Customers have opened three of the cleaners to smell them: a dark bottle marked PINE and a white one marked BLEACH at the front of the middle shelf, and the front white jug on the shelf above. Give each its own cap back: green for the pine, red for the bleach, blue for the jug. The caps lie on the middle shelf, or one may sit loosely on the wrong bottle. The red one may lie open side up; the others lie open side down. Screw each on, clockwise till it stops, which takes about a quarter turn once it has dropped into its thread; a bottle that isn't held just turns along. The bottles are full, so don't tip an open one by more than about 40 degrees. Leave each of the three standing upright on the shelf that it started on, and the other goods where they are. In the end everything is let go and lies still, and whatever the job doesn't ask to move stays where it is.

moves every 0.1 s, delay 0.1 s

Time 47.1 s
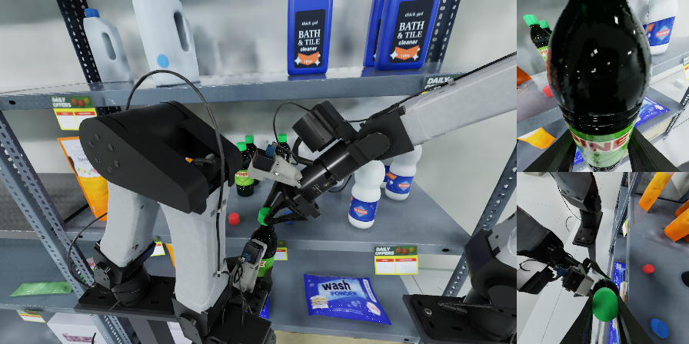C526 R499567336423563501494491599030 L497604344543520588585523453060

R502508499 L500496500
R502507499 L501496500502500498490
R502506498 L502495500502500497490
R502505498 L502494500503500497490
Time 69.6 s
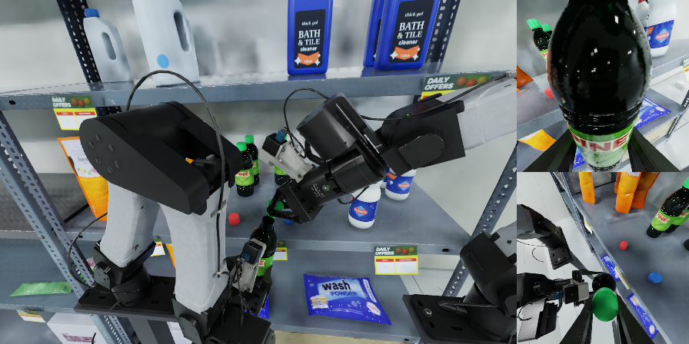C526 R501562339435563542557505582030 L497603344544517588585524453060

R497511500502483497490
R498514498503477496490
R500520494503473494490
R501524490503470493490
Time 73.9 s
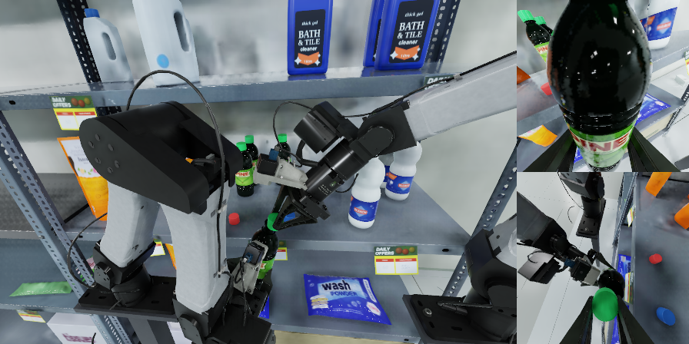C526 R503569334429570498495497600030 L497605344543522588584525452060

R494472504504506507490 L501493501504500497490
R497475504502513507490 L500495501504500499490
R499479504502519507490 L497497502504500502490
R502482504501523507490 L497499502502500502490
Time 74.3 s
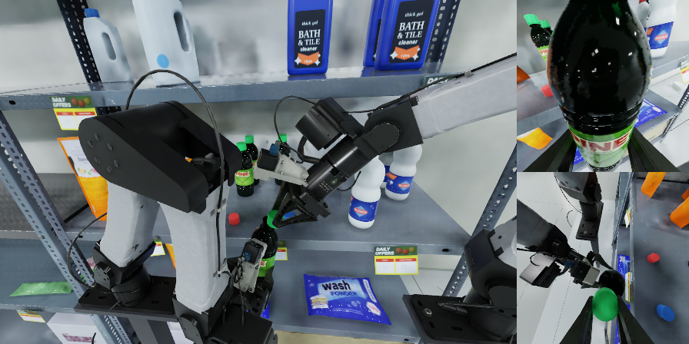C526 R503567333427568503503498600030 L498603344544518588586521453060

R504485505500526506490 L498500501
R505486507499528506490 L498500501
R506486509499530506490 L498500501
R507486511499531506490 L498500501
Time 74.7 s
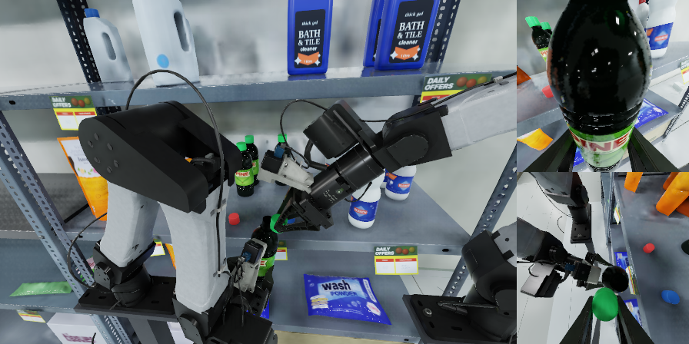C526 R504567331429568516524502597030 L497603344544518588586522453060

R507486512499532506490
R506485513501529507490
R505482513502526507490
R503479512503519507490
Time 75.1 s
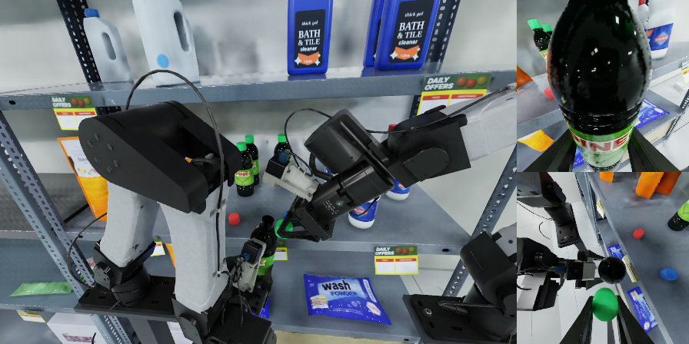C526 R506570332436570531547504588030 L497602344544516588586523453060

R500477512503512508490 L500503500
R498476511504508508490 L500503500
R497476508504504507490 L500503500
R497476507504503507490 L500503499
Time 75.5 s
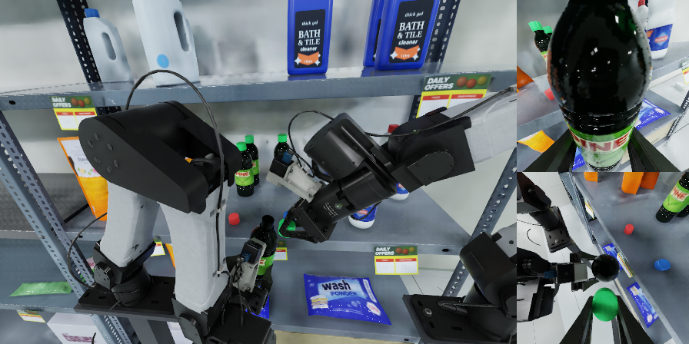C526 R507570333438570536554505584030 L497602344544516588585523454060

R496476506505502507490 L500503499
R496479505504502506490 L501503499
R495484504503501505490 L502503499
R495488503502500504490 L501503499
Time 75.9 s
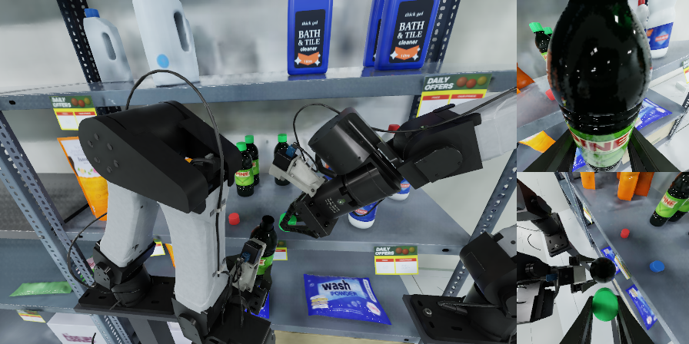C526 R507567335437567539556504583030 L497602345544516589585524454060

R495489501501500503490 L501503499
R496491501 L501503499
R497494501 L501503499
R499498500 L501503499
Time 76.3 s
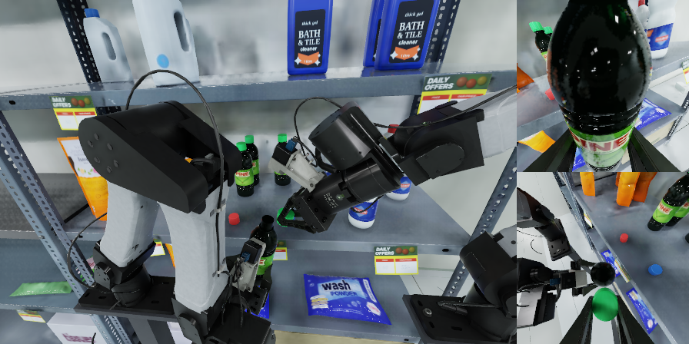C526 R506565335435565540556505583030 L497602344544516589585524454060

L501503499
L501503499
L501502499
hold
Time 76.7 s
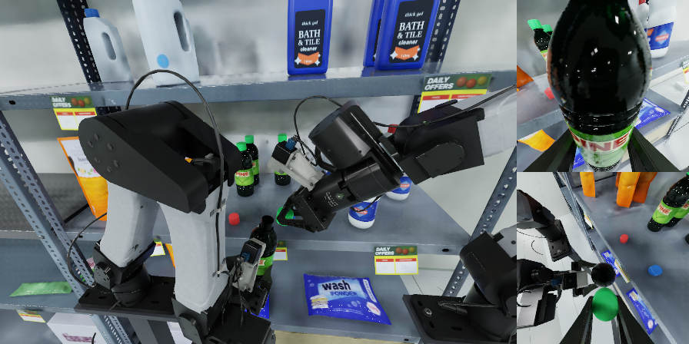C526 R506564335435565540556505583030 L497603344544517588585523453060

hold
hold
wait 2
R493498503
R487496507
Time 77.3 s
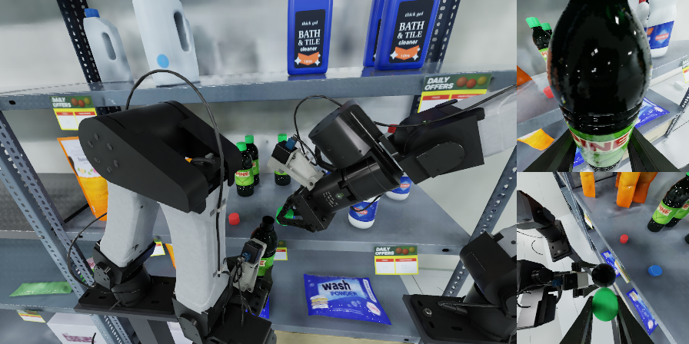C526 R506564335435564540556505583030 L497603344544518588585522453060

R481499510
R482505511
R487507509
R492508505501491498490
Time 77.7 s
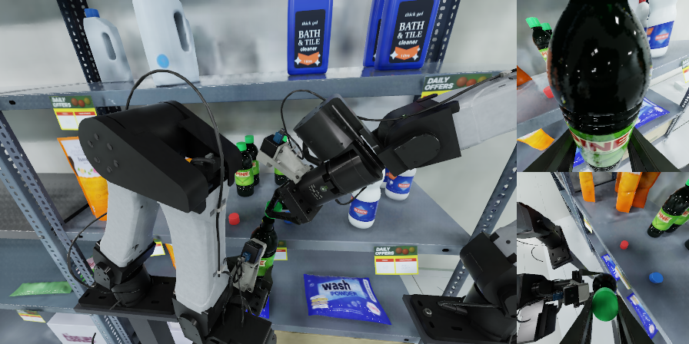C526 R501562338435564541557505582030 L497603344544518588585522453060

R495509502503484498490
R496512499504477497490
R498517494504473495490
R500522491504471494490
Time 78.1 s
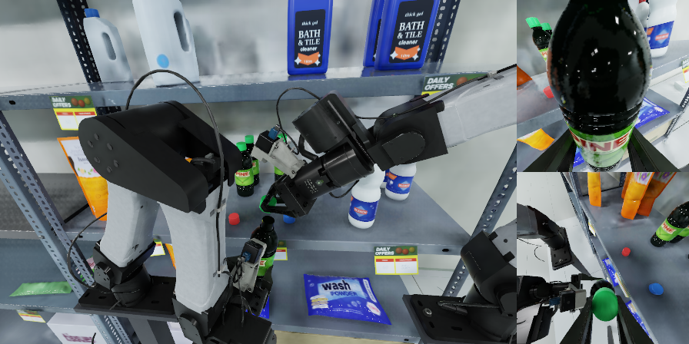C526 R499561341430561536547502588030 L497603344544518588585522453060

R500525489503470493490
R501527488503470493490
R501526488503470494490
R501523488503469495490
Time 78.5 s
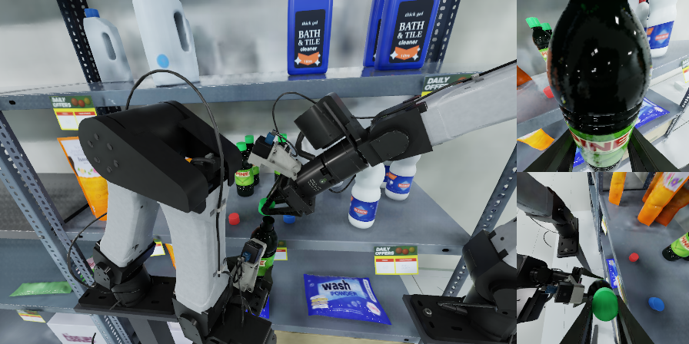C526 R498564340425563519521496598030 L497603344544518588585522453060

R500521488503469496490
R499515489502477498490
R499511491501485499490 L500498500
R501510492500491498490 L500497501
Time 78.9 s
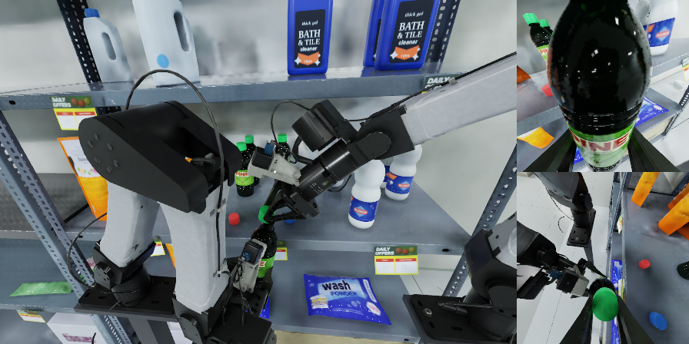C526 R499567338424564505499492600030 L497604344543520588585522453060

R502510494498495498490 L500497501
R502510496498496498490 L500497501
R502511496497497498490 L499497501503500501490
R502511497497498497490 L499497501
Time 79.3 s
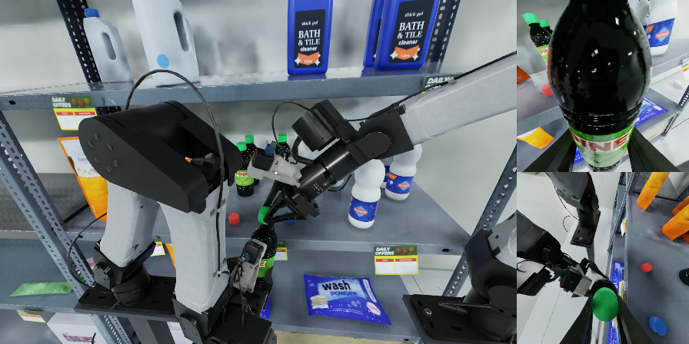C526 R499567337423564502495491599030 L497604344544520588585522453060

R502510498498499497490 L499497501
R503509499498500497490 L499496501503500500490
R504508499 L499495501504500499490
R503507500 L499494502504500499490
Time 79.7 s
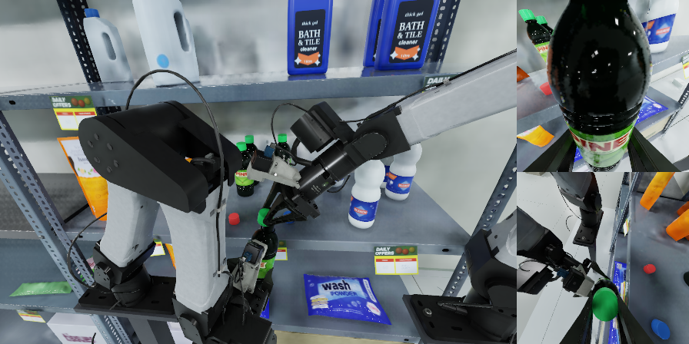C526 R499568336424564500494493600030 L497605344543522587585522452060

R502506500 L499493502505499499490
R502506500 L499493502505499499490
R502504500 L502492501504499496490
R502503499 L504492499503500493490
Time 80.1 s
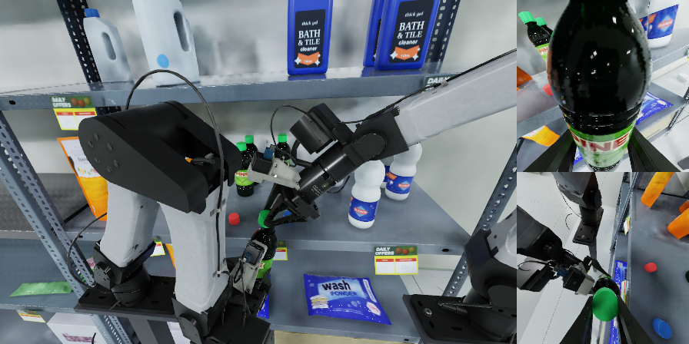C526 R499569336424565500494493600030 L496605344543523588584527452060

R502503499 L504491500504500494490
R502503499 L502491501505500497490
R502503499 L499490502506499499490
R502503499 L499490502507499499490
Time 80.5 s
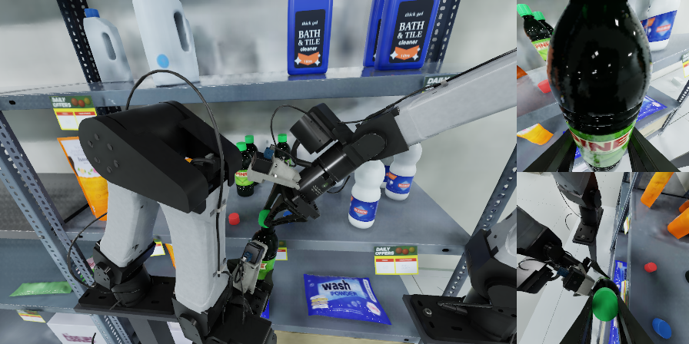C526 R499569336424565500494493600030 L497606344543523587585523452060

R501503499 L501490501505500496490
R501502499 L502490501505500495490
R501502499 L499490502507500498490
R501502499 L497489503508500500490
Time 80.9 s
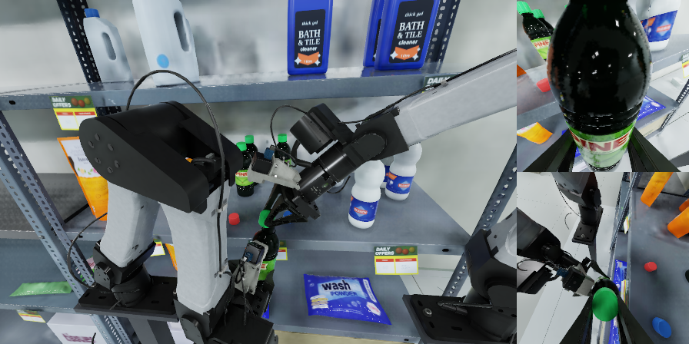C526 R499569336424565500494493600030 L497606344543524587585521452060

R501502499 L498489503507500499490
L499489503507500498490
L499489503507500498490
L499489503507500498490
